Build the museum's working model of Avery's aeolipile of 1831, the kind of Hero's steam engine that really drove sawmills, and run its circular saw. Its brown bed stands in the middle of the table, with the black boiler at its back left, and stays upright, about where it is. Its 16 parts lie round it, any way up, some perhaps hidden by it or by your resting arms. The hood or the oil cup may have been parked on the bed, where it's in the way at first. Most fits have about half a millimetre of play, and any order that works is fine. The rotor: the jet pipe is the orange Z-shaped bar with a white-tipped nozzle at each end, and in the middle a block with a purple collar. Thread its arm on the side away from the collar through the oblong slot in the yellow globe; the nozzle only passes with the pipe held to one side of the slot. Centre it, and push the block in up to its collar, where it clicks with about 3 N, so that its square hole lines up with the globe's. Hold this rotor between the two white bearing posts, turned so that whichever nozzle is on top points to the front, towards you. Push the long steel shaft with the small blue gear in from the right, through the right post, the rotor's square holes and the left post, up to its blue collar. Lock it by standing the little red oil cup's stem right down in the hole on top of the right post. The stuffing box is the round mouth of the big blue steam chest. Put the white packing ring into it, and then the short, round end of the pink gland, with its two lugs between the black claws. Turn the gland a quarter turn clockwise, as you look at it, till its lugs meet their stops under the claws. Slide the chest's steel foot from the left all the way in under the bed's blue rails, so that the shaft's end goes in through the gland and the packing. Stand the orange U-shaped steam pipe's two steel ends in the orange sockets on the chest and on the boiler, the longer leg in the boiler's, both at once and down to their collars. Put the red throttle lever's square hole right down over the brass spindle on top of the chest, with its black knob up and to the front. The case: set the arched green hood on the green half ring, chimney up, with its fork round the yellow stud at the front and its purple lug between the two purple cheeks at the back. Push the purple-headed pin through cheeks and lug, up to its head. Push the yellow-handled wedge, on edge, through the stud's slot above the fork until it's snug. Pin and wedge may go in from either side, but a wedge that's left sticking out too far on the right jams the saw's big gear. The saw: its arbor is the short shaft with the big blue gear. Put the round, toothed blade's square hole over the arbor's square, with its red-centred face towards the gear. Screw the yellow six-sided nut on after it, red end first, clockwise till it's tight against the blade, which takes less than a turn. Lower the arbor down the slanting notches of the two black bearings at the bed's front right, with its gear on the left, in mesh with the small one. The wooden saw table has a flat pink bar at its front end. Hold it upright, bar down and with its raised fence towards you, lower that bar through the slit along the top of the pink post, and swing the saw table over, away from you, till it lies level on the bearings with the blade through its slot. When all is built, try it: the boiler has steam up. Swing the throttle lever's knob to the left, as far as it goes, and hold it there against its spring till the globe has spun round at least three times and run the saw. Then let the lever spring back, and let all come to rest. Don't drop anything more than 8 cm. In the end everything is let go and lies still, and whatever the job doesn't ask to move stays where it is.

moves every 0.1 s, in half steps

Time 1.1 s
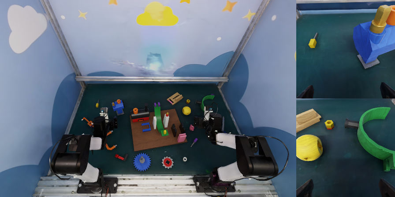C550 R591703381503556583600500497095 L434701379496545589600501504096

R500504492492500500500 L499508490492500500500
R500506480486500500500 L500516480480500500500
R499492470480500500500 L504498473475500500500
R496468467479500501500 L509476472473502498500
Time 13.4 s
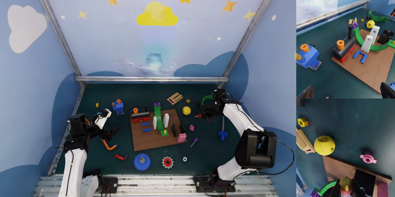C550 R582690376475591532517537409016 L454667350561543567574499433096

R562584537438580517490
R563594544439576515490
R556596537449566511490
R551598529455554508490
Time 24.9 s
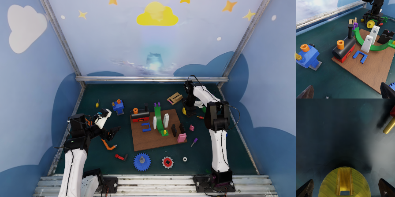C550 R571714399500600500514500401094 L454667350561543567574499433096

R499488501
R499488504
R499492501
hold
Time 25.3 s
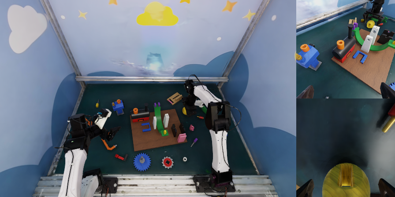C550 R571712400500600502514502401094 L454667350561543567574499433096

R499504499
R499504499
R499504499
R500504497
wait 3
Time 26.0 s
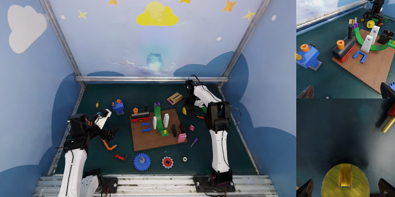C550 R571712400500600502514502401094 L454667350561543567574499433096

hold
R500502500500500500460
R500502500500500500460
R500500500500500500468
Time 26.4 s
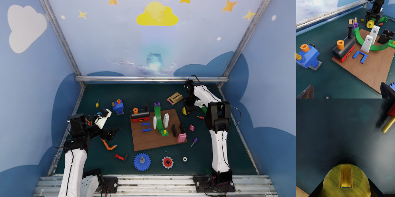C550 R571712400500600502514502401056 L454667350561543567574499433096

R500500500500500500487
R500500500500500500488
R500500500500500500488
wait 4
R500490494497500500490 L490512504489490500500
R501482487494500500490 L477522508480478500500
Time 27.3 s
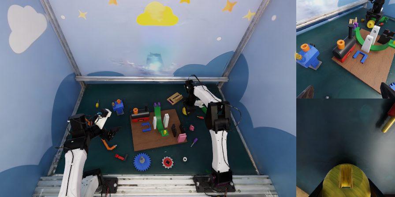C550 R571712400500600502514502401056 L454667350559544567575498434096

R500462492 L460536514462460498500
R499442499499500499490 L446542517451444495500
R499436507 L433548521441430494486
R499450504503500500490 L425550521435420494486
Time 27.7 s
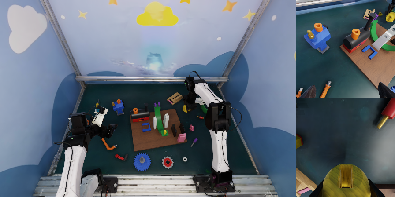C550 R570705401500600503514503401056 L447673352543559568589484457086

R501472493 L419550518436412495476
R501486490 L414546515442408498483
R501486493 L409546511449404502479
R501486496 L408542509453400507487
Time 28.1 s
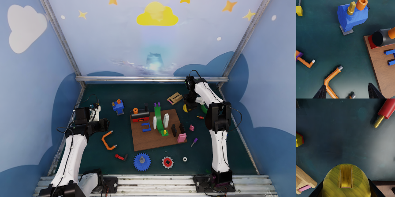C550 R571704400500600502514502401056 L436681355517579560597477503057

R500486497 L407536511462398512488
R501486499 L405534512466396517495
R501486499 L407532514476398521500
R500486503 L411528518483400525500
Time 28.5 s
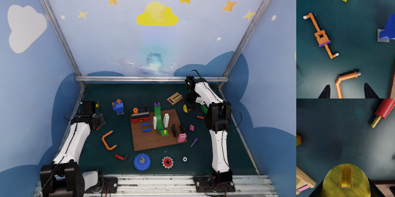C550 R571704400500600501514501401056 L425688359487589545586488549049

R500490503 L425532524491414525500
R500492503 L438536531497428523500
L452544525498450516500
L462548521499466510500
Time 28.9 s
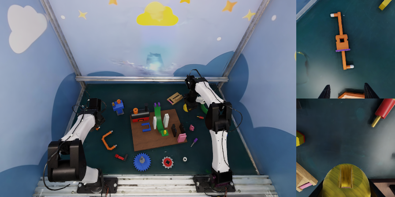C550 R571702400500600502514502401056 L418696362469590532568498573049

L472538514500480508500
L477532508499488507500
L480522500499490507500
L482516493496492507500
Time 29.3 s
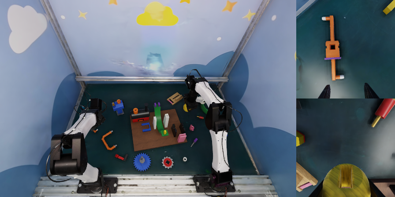C550 R571702400500600502514502401056 L417700365467589532565496576049

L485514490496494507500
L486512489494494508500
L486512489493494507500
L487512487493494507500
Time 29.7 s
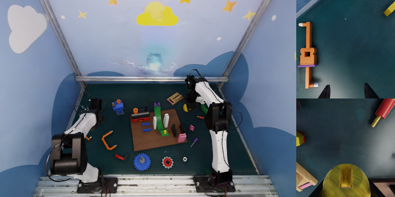C550 R571702400500600502514502401056 L416700365466588532564497577049

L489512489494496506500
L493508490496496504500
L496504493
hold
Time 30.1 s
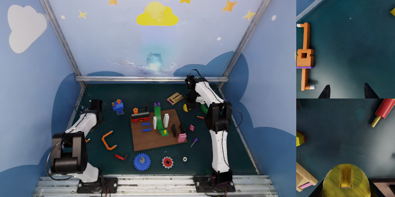C550 R571702400500600502514502401056 L415701364463588530563500578049

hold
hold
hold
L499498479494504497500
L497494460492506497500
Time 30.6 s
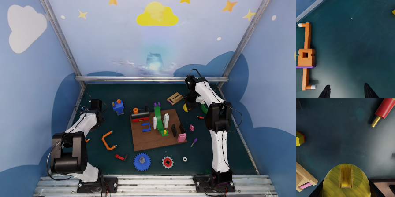C550 R571702400500600502514502401056 L414702363463589528562501578049

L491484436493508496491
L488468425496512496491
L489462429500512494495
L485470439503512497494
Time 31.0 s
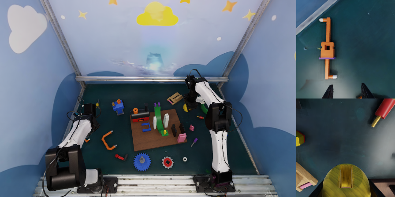C550 R571702400500600502514502401056 L410697351463589527562502579039

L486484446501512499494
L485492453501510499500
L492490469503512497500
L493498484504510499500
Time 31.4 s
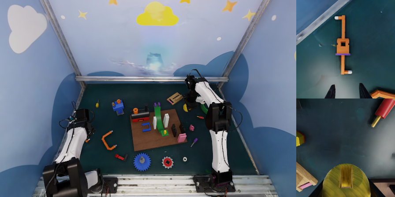C550 R571702400500600502514502401056 L406696343463589527562502579035

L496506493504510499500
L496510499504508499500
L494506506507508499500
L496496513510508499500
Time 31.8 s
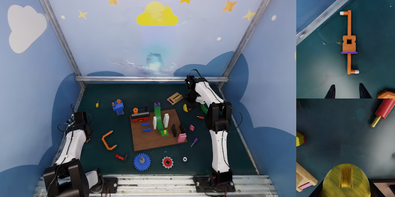C550 R571702400500600502514502401056 L405699340463590525562503578035

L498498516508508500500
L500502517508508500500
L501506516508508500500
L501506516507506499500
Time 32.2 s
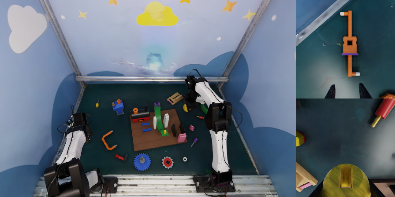C550 R571702400500600502514502401056 L404701341463589526562503578035

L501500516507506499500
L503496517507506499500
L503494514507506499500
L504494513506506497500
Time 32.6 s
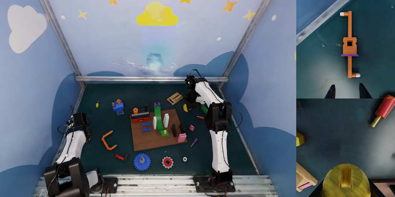C550 R571702400500600502514502401056 L404701341463589527562502578035

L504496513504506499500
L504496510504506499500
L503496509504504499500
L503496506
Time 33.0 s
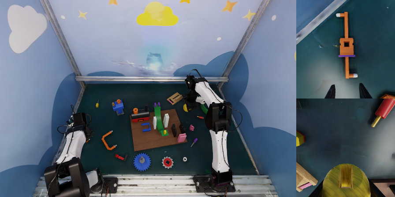C550 R571702400500600502514502401056 L404701342465589529564501577035

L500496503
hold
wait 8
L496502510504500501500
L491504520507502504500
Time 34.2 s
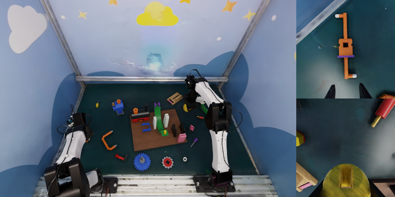C550 R571702400500600502514502401056 L404701343465588530564499577035

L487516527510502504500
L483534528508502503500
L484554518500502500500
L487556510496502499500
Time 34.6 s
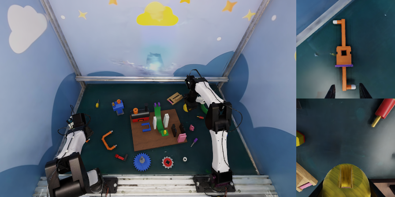C550 R571702400500600502514502401056 L401705346464587533564498577035

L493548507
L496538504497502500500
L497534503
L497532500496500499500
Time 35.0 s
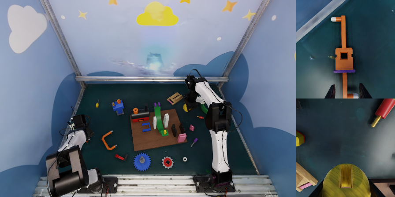C550 R571702400500600502514502401056 L400709347464587532564499577035

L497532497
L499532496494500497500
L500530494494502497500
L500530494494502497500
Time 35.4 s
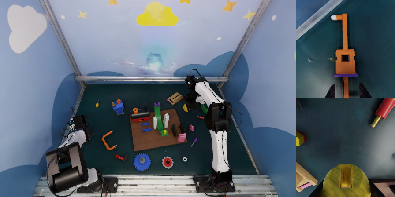C550 R571702400500600502514502401056 L399712347464588531564499577035

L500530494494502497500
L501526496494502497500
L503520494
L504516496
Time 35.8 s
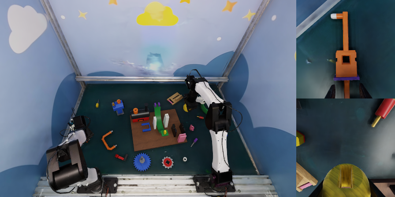C550 R571702400500600502514502401056 L399713347464588531564499577035

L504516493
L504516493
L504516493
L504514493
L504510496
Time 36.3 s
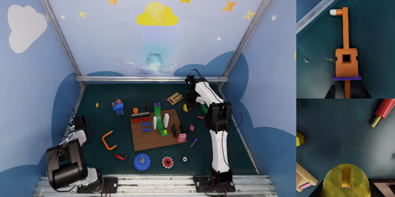C550 R571702400500600502514502401056 L399715346465589530565500576035

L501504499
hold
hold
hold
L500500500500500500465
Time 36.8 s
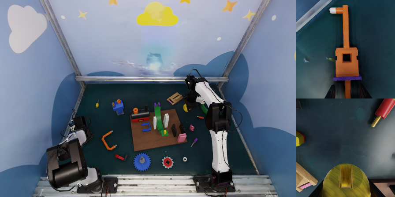C550 R571702400500600502514502401056 L400715346465589529565500576024

L500500500500500500465
L500500500500500500486
L500500500500500500493
L500500500500500500493
L500500500500500500493
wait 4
R490488501506496500490 L504496490496500499493
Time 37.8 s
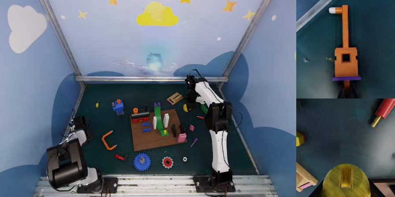C550 R571702400500600502514502401056 L400715346465589529565500576008

R479478504511492500490 L510492482490500496493
R452450491521484499490 L523474480489504491493
R428426481530474499490 L533458479489508486493
R404400460538464499490 L559440492496522479493
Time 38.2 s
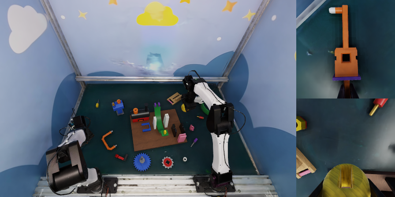C550 R564696396500600509521509403056 L402713344469591526566500575008

R393386451544458502490 L579424506503532472493
R394386438545458503490 L614416513510548465493
R399394431545458503490 L643414511513560456493
R400402424544458505490 L663410494514570452493
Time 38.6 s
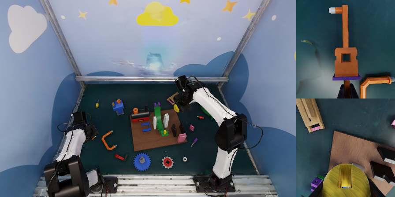C550 R546677381493595529542529414056 L417701347491593537580485558008

R400408422544458505490 L670406481513574451493
R399406426544458507490 L670398464514574452493
R399404426542460509490 L669394452516574451493
R400400427541462513490 L659392433517572452493
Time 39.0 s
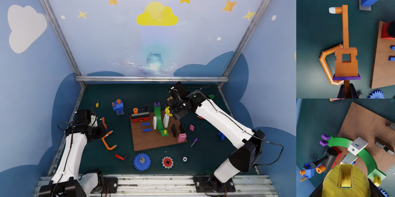C550 R530661365479587544558547434056 L440687343525587542589462525008

R403400424541462516490 L653388422517570452493
R414410427534466517490 L645386410517570452493
R424418432530470516490 L639384402517570452493
R442438453523478514490 L631380399520570452493
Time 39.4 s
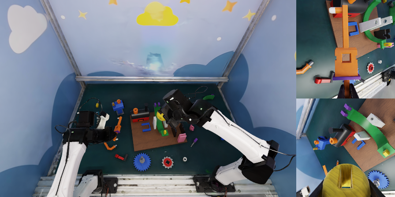C550 R517648349463578550565560454056 L460671332556575536582444491008

R455450471520484511490 L625378399523570452493
R470462496515492510490 L621378406524568453493
R477470508513496507490 L618380412520566455493
R480474514511498506490 L605396430514556463493
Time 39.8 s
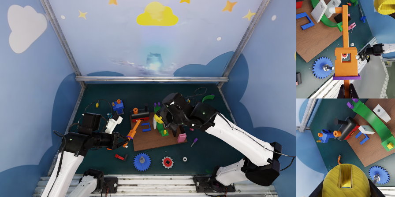C550 R515646346459576550566563459056 L478656318579559519561433458008

R480476514510498507490 L592412454509546469493
R480476514510498507490 L571434481503530477493
R480476514510498507490 L555450499500518483493
R482478513510498507490 L537460506501510487493
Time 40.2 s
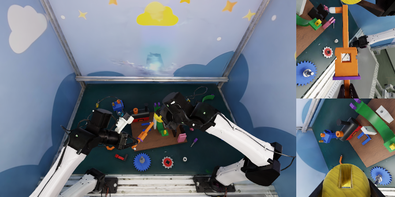C550 R514644346457574552565565461056 L488651315585553505548428449008

R484488510507500504490 L525462506504506487493
R490498507 L516462502506504489493
R494504503 L513464499507504490493
R497506503 L510464496507504490493
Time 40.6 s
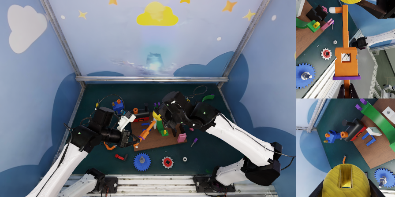C550 R513642347456572554564567463056 L490650316585552505547428450008

R499506501 L509466494507504490493
R500504500 L509468494506504492493
L509468494506504492493
L507472493506504492493
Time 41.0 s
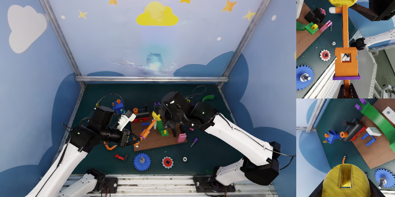C550 R512643348456572554564567462056 L490648316586551505546428448008

L506484494503502494493
L501494496
hold
hold
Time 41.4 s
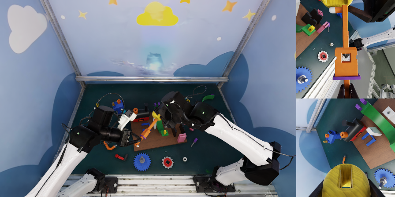C550 R512642348456572554564567462056 L491646316587549505544427448008

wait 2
L503500506
L507498513
L510498518
L508496514
L504498510
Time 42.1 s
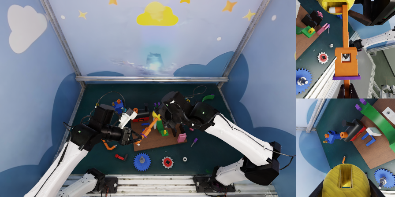C550 R512643348457572554564567462056 L492646317587549505544427447008

L501498504
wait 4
L501500504
L500504506
L499506507
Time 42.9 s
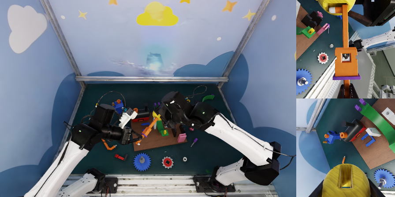C550 R513642348457572554564567462056 L492646318587549505544427448008

L500504506
L500504503
L499504501
L500504503
L500504503
L499504501
L499504501
L500504500
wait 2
L500504500
L501504501
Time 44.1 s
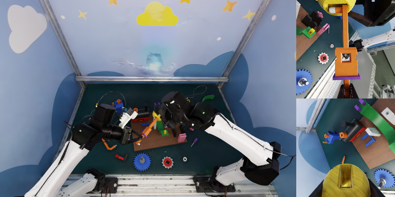C550 R513643348457573554564566462056 L492646318587549505544427447008

hold
hold
hold
hold
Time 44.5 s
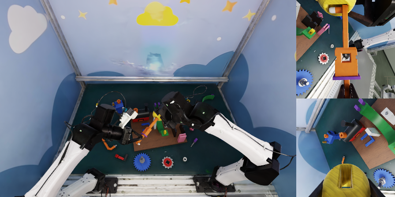C550 R513643348457573554565566462056 L492646318587549505543428446008

L500500503
L500498503
L503496506
R501500504 L506496509499500499493
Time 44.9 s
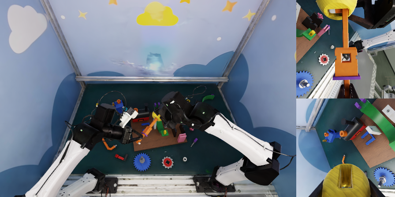C550 R512643347456573552564566462056 L493646319587548505543428446008

R503500503 L504494507
R503500503 L507492507
R503500503 L507492507
R503500503 L510490507
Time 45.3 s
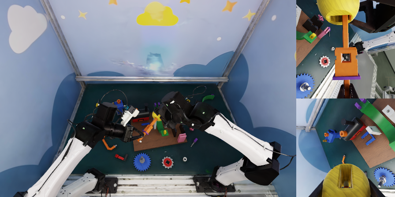C550 R512643347456573553564567462056 L494647321588548505543428445008

L508488509
L510486510
L510488507
L510490507
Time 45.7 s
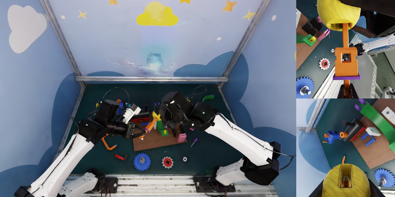C550 R513643348457572554564567462056 L496646324588547505542428445008

L510492507494498503493
L508492509494498503493
L510492510
L511492509
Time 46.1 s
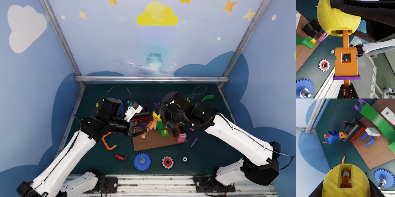C550 R513643348457573554564566462056 L497646326588548504542427445008

L510492507
L510490507
L510490510
L510492510
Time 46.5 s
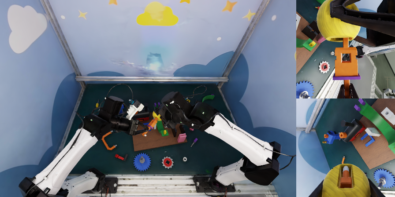C550 R513643348457573554564566462056 L499645328588548504542427446008

L511492509
L510492507
L508494506494498503493
L506494503494498503493
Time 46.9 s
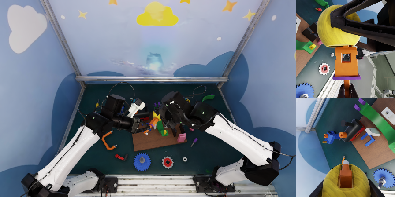C550 R513643348457573554564566462056 L500645330588548504542427446008

L504496499494498503493
L501496496494498503493
L501496496
L501496496
L501496496
